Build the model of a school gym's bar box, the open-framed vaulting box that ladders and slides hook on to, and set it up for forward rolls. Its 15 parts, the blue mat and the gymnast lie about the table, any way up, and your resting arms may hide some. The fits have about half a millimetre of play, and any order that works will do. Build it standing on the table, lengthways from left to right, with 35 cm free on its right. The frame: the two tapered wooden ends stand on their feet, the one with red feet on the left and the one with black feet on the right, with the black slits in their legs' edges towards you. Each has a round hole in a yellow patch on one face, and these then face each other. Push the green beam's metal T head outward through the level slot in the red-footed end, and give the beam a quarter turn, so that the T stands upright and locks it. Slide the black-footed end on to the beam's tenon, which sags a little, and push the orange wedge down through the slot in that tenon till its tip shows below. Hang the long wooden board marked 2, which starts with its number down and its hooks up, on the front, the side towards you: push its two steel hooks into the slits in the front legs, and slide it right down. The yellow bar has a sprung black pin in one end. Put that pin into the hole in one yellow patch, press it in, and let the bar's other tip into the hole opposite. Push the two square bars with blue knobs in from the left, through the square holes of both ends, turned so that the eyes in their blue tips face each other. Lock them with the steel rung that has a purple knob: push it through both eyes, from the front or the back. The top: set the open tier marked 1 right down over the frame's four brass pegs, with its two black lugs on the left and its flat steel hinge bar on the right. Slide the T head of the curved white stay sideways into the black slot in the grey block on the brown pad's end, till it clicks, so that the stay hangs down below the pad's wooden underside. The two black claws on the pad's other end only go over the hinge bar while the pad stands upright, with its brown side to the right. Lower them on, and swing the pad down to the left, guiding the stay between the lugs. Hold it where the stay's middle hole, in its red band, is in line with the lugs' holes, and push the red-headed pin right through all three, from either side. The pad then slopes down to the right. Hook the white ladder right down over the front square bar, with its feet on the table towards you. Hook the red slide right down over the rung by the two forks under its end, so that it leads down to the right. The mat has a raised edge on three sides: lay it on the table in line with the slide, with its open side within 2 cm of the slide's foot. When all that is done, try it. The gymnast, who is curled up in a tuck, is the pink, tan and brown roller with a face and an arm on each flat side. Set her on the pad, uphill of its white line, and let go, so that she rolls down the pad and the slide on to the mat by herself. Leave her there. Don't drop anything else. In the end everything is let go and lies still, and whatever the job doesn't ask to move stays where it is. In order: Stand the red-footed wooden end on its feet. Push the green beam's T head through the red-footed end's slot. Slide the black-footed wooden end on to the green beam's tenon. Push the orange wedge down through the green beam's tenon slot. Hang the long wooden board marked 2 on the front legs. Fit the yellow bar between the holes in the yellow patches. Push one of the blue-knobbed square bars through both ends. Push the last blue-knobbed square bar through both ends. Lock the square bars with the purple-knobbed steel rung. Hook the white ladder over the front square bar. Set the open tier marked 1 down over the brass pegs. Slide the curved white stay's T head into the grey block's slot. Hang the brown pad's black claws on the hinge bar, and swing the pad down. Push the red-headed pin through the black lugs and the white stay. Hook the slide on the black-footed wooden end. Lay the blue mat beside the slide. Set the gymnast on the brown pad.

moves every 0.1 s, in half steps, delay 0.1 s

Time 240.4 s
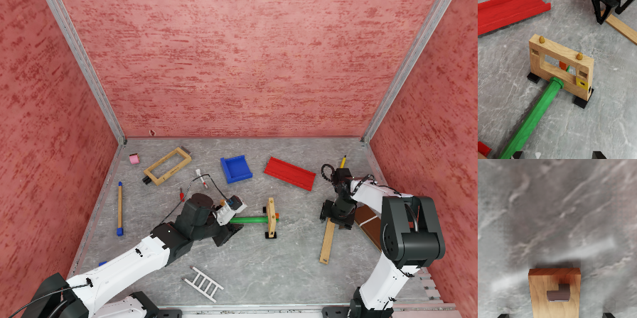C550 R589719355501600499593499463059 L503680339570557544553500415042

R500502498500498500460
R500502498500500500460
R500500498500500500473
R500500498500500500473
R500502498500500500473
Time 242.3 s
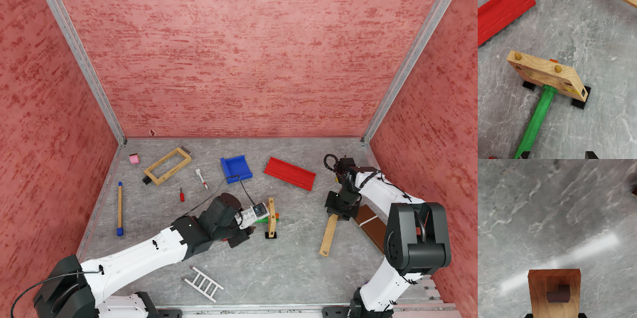C550 R588706356500600499590499457027 L514678336559568544540523411033

R469426472496532506490 L517496491520508537500
R468436464491540510490 L513498489522508541500
R462450460485546511490 L521494487526512545500
R456456458483548513490 L523492481529514548500
R456468458481548513490 L517496481531514550500
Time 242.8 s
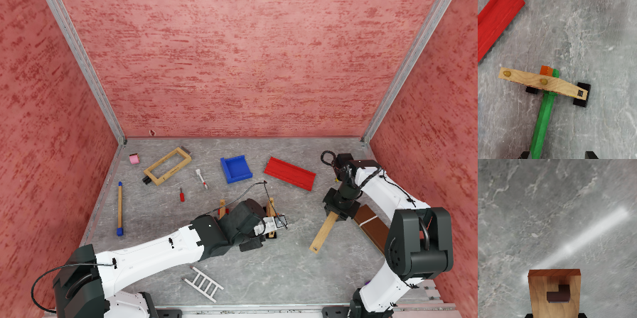C550 R583698351496600492579498439027 L521677332549573548525541412033

R456474458479550515490 L513498483531514550500
R456480458477550515490 L513500481533514550500
R454486455473548515490 L511500481535514550500
R453494451469548514490 L513500479535514550500
R451500445465546514490 L513500479535514548500
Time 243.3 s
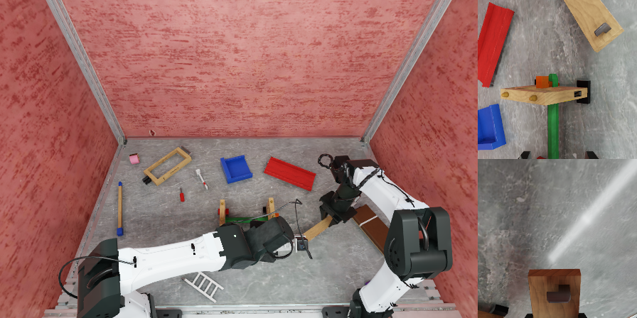C550 R576697346484597484558496419027 L528676326537575555500559420033

R449506443459546514490 L511502479537514548500
R449508443457544514490 L511504477539514548500
R445506441455542514490 L511508475539514548500
R441502439455542516490 L513510475540516546500
R431494436453538517490 L509510474540514544500
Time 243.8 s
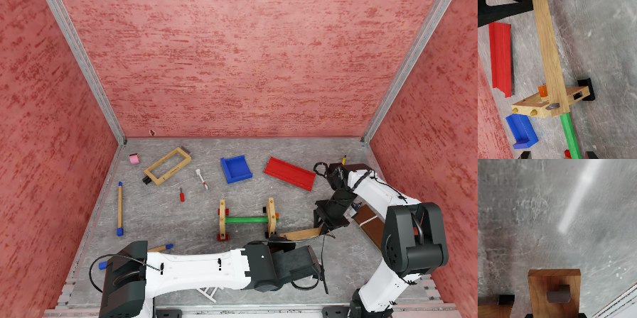C550 R569701338470591472536483408027 L535678318528571565473570434033

R427488436453534519490 L507510478538514540500
R441484449463524516490 L501502488530508530500
R447478451469518514490 L494498498525504523500
R452474457473512513490 L492494504521500517500
R454472457475506513490 L494494504519500515500
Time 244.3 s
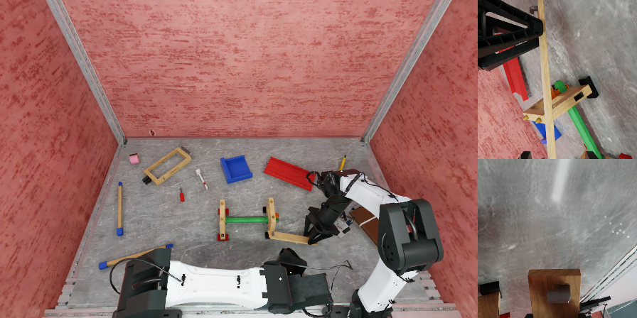C550 R559701331457582462524470408027 L538681313523566572455573448033

R458472460477504513490 L496498500515500515500
R466474462479504511490 L494498500513500515500
R472474464481502509490 L494496502511500513500
R476474465484502507490 L490496503511498511500
R478472467484500507490 L490496503512498509500
